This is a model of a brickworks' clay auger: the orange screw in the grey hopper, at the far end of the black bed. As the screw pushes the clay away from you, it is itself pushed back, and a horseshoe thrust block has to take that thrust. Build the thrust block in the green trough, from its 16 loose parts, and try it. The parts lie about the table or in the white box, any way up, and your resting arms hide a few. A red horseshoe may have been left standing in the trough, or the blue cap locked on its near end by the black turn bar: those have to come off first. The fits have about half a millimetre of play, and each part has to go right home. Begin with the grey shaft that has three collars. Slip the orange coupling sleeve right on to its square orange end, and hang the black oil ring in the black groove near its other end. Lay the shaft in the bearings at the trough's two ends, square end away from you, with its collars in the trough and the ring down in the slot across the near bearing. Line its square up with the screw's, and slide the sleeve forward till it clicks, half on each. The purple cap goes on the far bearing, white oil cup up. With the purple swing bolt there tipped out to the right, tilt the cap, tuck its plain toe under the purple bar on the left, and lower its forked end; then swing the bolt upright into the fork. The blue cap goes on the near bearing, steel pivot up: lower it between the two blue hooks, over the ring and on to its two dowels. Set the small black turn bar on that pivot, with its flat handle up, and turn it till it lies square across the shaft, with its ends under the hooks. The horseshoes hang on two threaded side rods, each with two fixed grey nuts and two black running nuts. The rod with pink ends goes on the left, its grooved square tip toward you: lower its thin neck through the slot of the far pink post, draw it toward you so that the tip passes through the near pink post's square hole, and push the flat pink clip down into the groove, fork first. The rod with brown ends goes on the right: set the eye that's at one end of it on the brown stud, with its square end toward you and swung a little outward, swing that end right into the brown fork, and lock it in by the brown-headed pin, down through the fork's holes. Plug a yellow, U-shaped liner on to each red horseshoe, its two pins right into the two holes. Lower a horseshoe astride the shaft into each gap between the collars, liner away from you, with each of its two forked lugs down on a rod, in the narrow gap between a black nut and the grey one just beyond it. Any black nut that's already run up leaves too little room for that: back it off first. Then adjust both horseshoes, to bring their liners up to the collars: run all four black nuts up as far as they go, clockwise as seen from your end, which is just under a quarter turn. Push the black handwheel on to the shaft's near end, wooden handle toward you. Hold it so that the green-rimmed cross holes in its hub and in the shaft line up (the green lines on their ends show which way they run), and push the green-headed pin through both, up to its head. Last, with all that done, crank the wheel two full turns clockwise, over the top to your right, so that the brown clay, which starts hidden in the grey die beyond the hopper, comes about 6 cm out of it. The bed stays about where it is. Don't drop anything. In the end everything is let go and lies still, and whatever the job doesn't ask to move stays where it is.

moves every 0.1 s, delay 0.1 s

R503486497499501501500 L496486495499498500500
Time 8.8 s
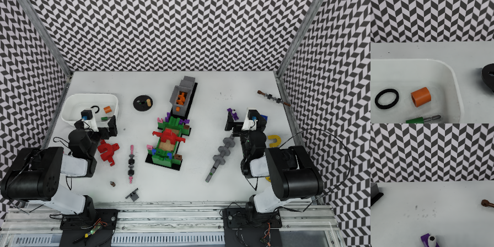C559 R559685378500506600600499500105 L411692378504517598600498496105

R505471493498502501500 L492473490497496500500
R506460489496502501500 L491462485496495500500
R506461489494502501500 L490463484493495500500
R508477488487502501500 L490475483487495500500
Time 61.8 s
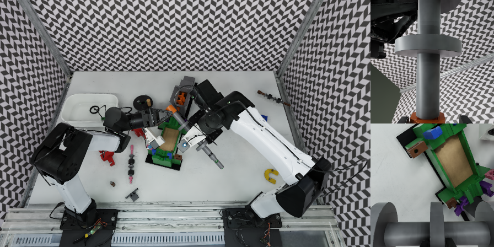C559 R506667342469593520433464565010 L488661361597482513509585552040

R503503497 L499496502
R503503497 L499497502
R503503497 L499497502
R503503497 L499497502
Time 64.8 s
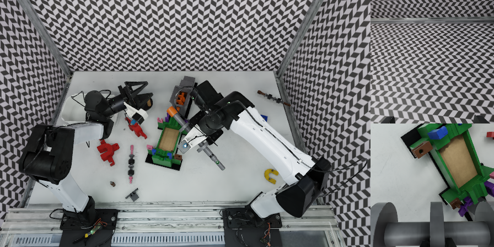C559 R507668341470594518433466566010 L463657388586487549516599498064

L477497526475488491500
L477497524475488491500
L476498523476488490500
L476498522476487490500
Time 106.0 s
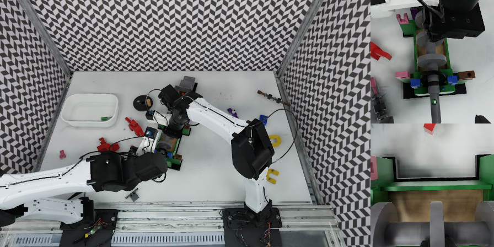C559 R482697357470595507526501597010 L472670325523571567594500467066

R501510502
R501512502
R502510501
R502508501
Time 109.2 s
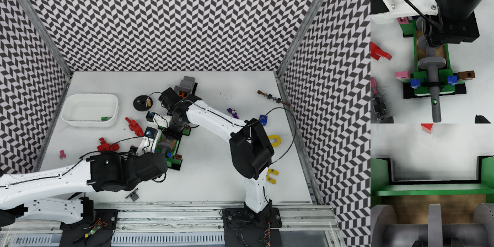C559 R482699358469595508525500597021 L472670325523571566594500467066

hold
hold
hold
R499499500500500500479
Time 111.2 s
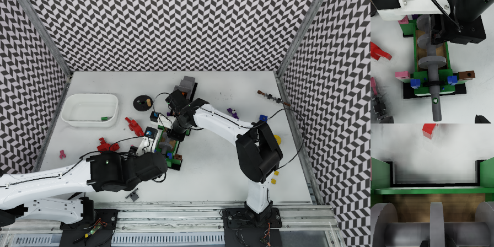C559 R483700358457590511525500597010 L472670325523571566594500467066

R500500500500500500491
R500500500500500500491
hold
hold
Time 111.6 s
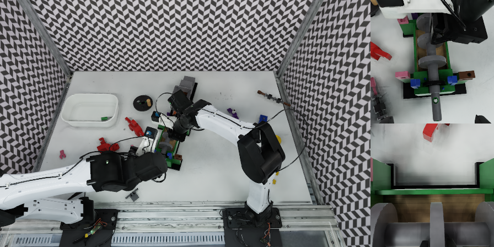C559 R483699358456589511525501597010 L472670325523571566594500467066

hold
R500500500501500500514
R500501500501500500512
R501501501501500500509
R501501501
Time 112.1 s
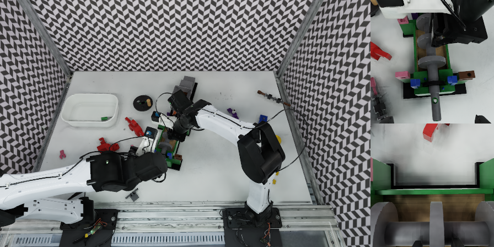C559 R483699358456589511525501597021 L472670325523571566594500467066

hold
hold
hold
hold
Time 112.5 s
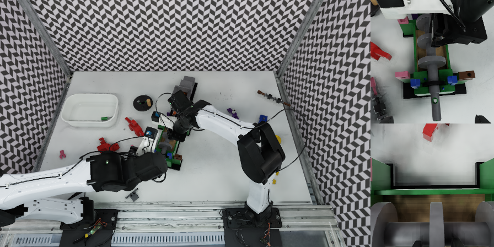C559 R483700358456589511525501597021 L472670325523571566594500467066

hold
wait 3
R504486500 L500500500500500500460
R508473500501501501500 L500500500500500500460
R514463498501502501500 L500501500500500500475
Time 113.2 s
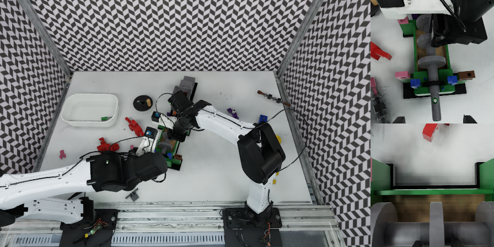C559 R484699357457589510525501597021 L472670325523571566594500467025

R518454498502503502500 L500500500500500500495
R527454496503506503500
R535461492502509503500
R540472489500511502500
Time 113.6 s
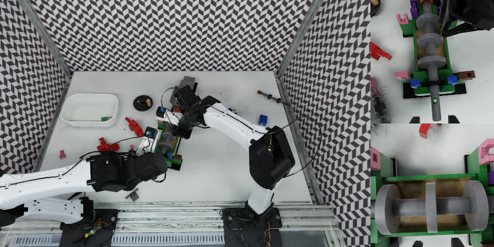C559 R492687357454587517531498595021 L472670325523571566594500467022

R542481489499512502500 L503498514496500501500
R541484491500513503500 L506496528491499502500
R540484493502513504500 L509495538488499504500
R539483493503514505500 L513502538487501506500
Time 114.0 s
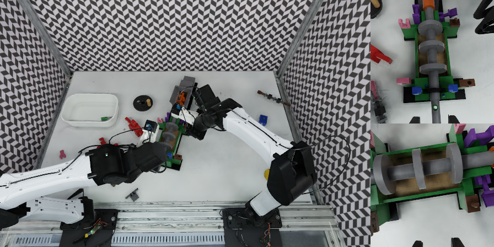C559 R504684355455587522542498591021 L473666333521574564596497472022

R537483495504514506500 L515509534486504507500
R536485496504514507500 L514511534486504507500
R524488498503510506500 L510510522489504506500
R524489497502509506500 L510512522489504505500
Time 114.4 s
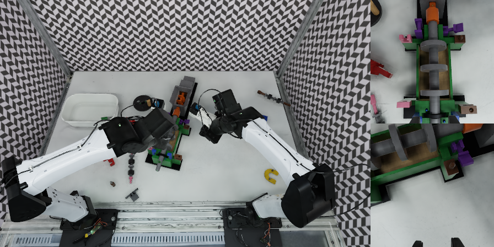C559 R518682353456584533557497582021 L478666347518581556596497473022

R526488496502510506500 L510515524488503505500
R534489493502512506500 L513516534487502505500
R523488494502509506500 L508517525490502505500
R522488492502508506500 L507522522489502505500
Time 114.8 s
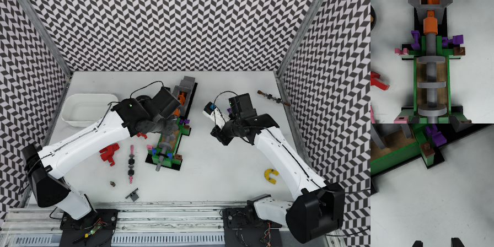C559 R528680353459581541566496575021 L481668357516585550597497474022

R525490490500508506500 L507525522489502505500
R534491488500510506500 L511527532488501505500
R523491490500506504500 L505526524490501505500
R521490490500505504500 L504531520490501505500
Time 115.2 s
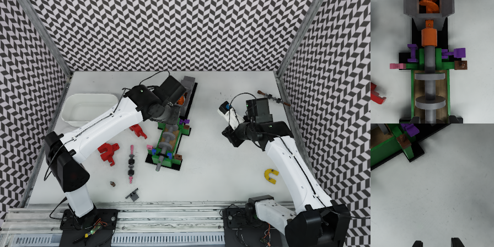C559 R540678351462579548576497565021 L484673367513590543597498475022

R521490492501505505500 L504533517490502504500
R527489492501507505500 L507533522491501503500
R522489492502506504500 L505534519491501503500
R507492493500501504500 L503532514493501504500
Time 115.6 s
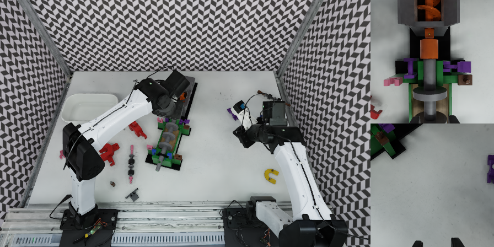C559 R549675351466577554582497556021 L487680374511592538597498475022

R498494494500498503500 L503527510495501503500
R494496495499496503500 L503524508496501502500
R495496495499497503500 L503523509497501502500
R495496496499497503500 L503521510497501501500
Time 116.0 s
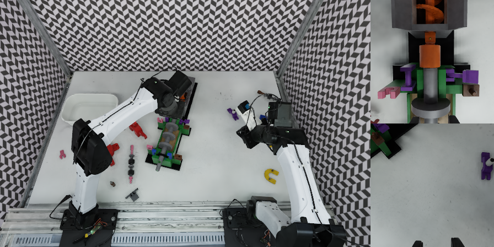C559 R549675350464577553582498557021 L487684376510593536597499475022

R496496496500498502500 L503520510
R497495497 L503519509
R498495499 L503519509
R499495500 L504520509498501501500
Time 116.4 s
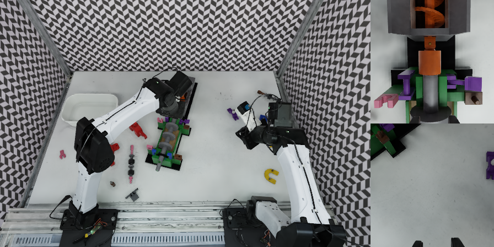C559 R549676349463577552581500558021 L488686377510593535597499475022

R499495501 L503518507
R500495501 L502516506
R500495502 L500513504
R500497502 L500513504
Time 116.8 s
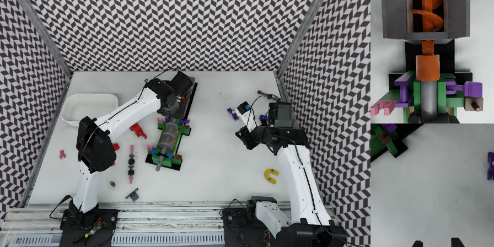C559 R548675349462576552581500559021 L489687378510593536597499474022

L500513504
L500513503
L500512503
L500508501
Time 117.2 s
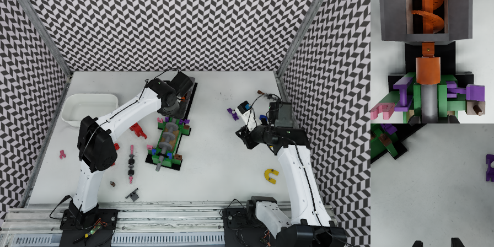C559 R548674349462576553581499559021 L489690379509594534597500474022

L500503500
hold
hold
hold
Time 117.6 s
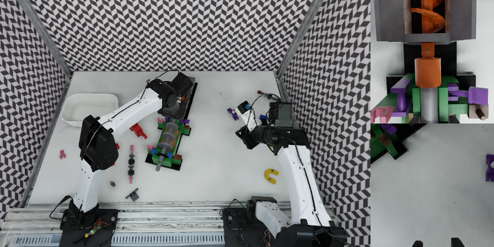C559 R548674349462576553581499559021 L489691379510594534596500474022

hold
L498508501499499501500
L497515503
L496519503
L495524503498499502500
L496522502498499502500
L498519502
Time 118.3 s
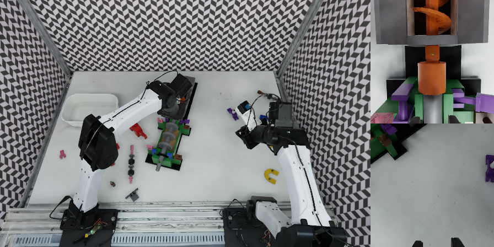C559 R548674350462576553581499559021 L488695381509594534597500475022

L499515500
L499515500
L499516500
L498516499
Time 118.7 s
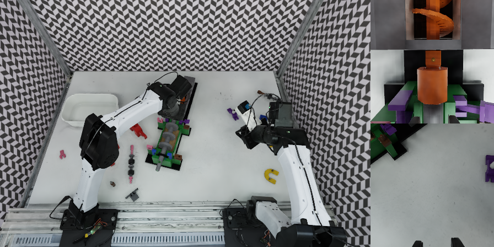C559 R548674350462576553581499559021 L488697382509594534597499475022

L498515500
L499513501499500501500
L499511501
L499510500
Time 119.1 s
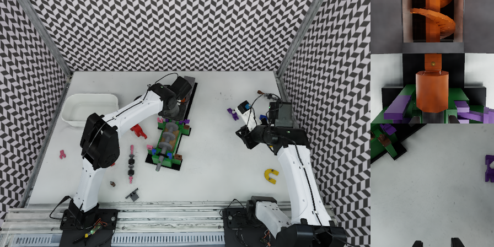C559 R548674350463576553581499559021 L488698382510593534597499475022

L499510498
L498510497
L498510497
L497510496
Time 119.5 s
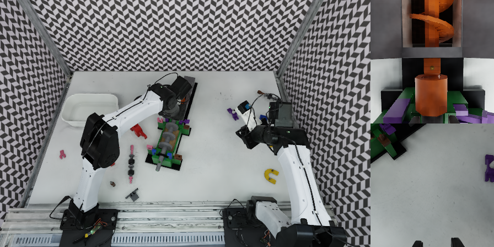C559 R548674350463576553581499558021 L488699383510593535597499475022

L498509497
L498506498
L500502499
hold
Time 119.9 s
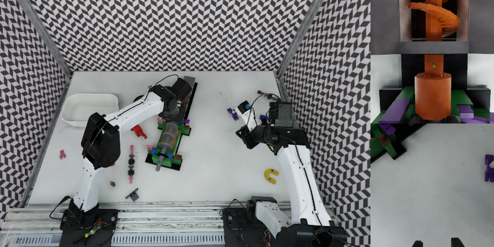C559 R548674350463576553581499558021 L488701382508594533597500475022

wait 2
L501497502
L501495505
L501495505
L502495507
L501496508
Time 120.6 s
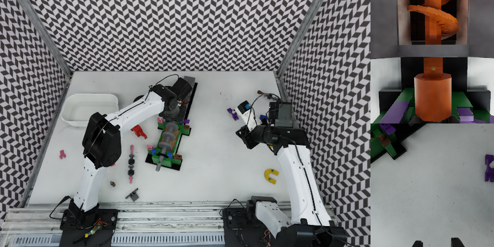C559 R548674350463576553581499558021 L488701383508594533597500475022

L502496510
L502496511
L503497513
L504498515
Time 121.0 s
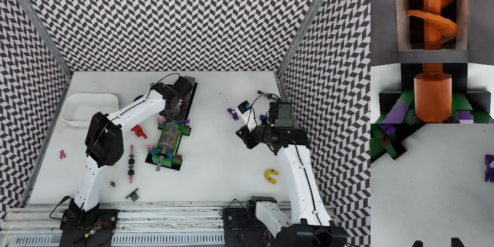C559 R548674350463576553581499558021 L489701384507595531597501475022

L504499514
L503499514503500498500
L503499513504500498500
L503496510503500498500
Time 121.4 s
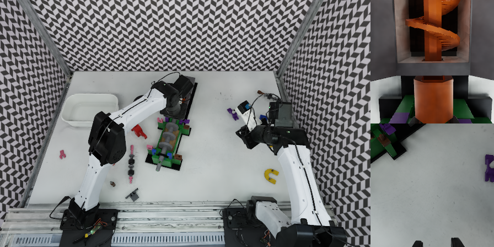C559 R548674350463576553581499558021 L489703386507595531597501475022

L503494508503500498500
L502495506
L502495505
L502495505
L502495505
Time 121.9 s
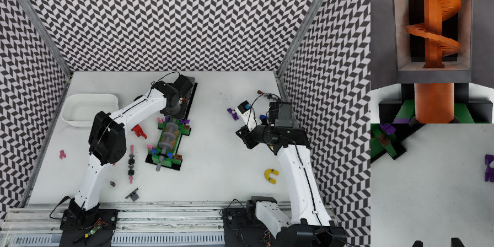C559 R548674350463576553581499558021 L489702386508595531597501474022

L502495505
L502496505
L502496505
L502496505
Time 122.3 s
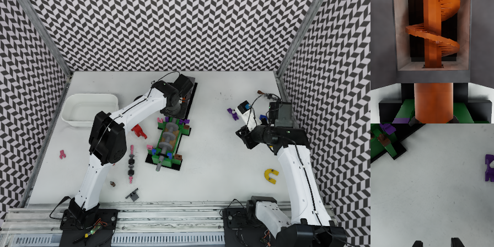C559 R548674350463576553581499558021 L489702386508595531597500474022

L502497505
L502497505
L501497504
L501497504
L501497504
L502497504
L501497504
L501497504
L501498504
L499500498500500500500
L496502492499500501500
L497489492
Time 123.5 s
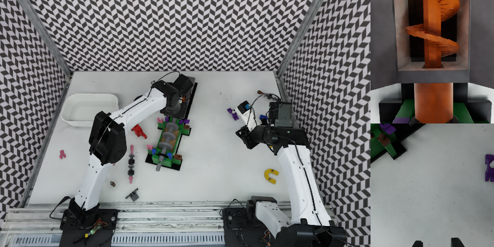C559 R548674350463576553581499558021 L489702386508595531597500474022

L498476493500500500500
L498464492
L497459490
L495471488
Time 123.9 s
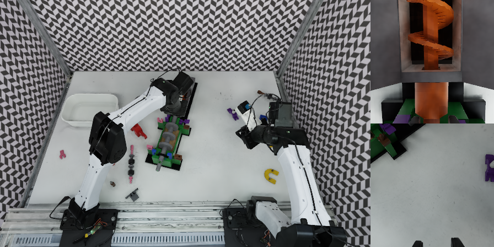C559 R548674350463576553581499558021 L492693390513592537597497474022

L488492477493500506500
L484505471489500508500
L484507471489500508500
L485506472489501508500
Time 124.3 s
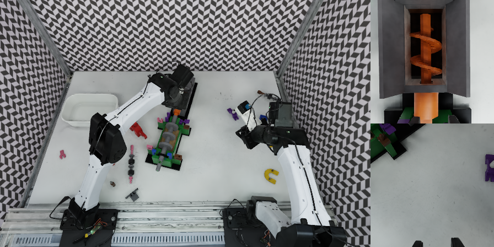C559 R548674350463576553581499558021 L492690391514591540597497475022

L485506472490501508500
L486505473490501507500
L488504477492500506500
L490502482493500505500
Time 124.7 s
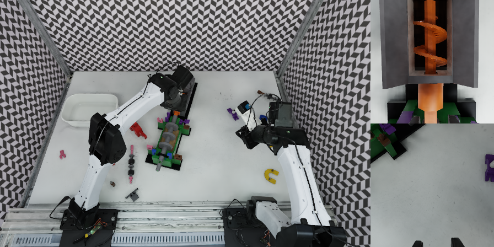C559 R548674350463576553581499558021 L490691388510593536597499475022

L493501486495500504500
L496502490496501503500
L498501494
L500499498
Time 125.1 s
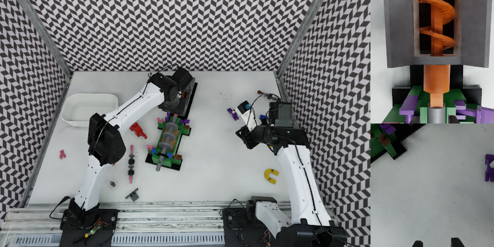C559 R548674350463576553581499558021 L488692385507595531597501475022

hold
L501499501
L502498502
L502498502
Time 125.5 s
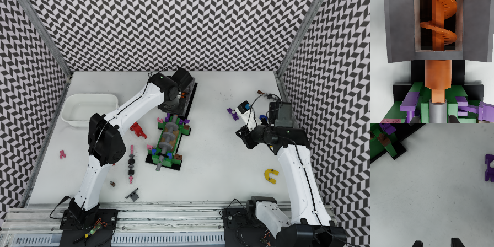C559 R548674350463576553581499558021 L488692384507595531597501475022

L502498502
L502498502
L502498502
L502499501
L502499501
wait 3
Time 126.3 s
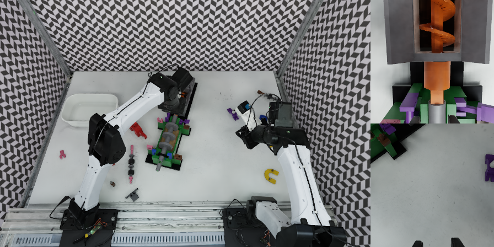C559 R548674350463576553581499558021 L488691385507595531597501475022

R504507512502501502511
R509514525505502503511
R512519536507502505506
R508511532508501504500
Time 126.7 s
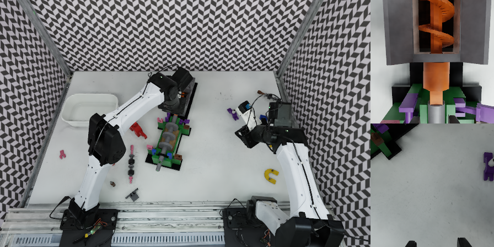C559 R552682355463576553583502555031 L488691385507595531597501475022

R508504535512501505500
R509502538515501506500
R512507541514502507500
R513509543514502507500
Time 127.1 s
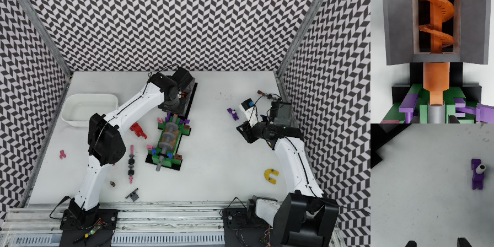C559 R556687365462570560585501552031 L488691385507595531597501475022

R513507545515502507500
R513504545516502507500
R511505544516502506500
R508505541515501505500
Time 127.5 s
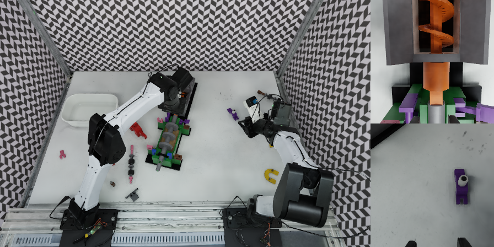C559 R560694376461563567587502549031 L488691385507595531597501475022

R506504537514501504500
R506501532513501504500
R504499527511500503500
R502499522510500502500
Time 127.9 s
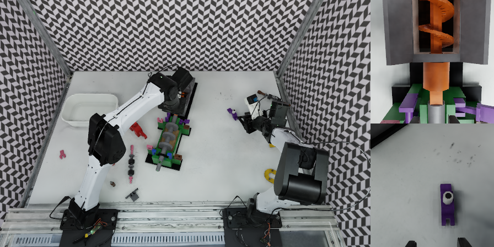C559 R562698384460557572588501547031 L488691385507595531597501475022

R500499518508499502500
R499498515507499501500
R498499512505499501500
R498499511505499501500
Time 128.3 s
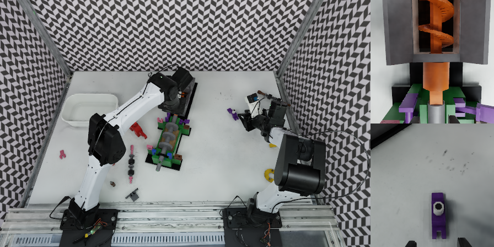C559 R562700388461554575588500547031 L488691385507595531597501475022

R498500511504499501500
R498501512504499501500
R498499510504499501500
R497496508504498501500
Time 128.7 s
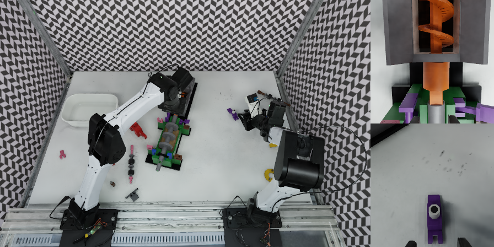C559 R563702389461553575589500546031 L488691385507595531597501475022

R497493507504498501500
R497493506503498501500
R497494505503498501500
R497495505503498501500
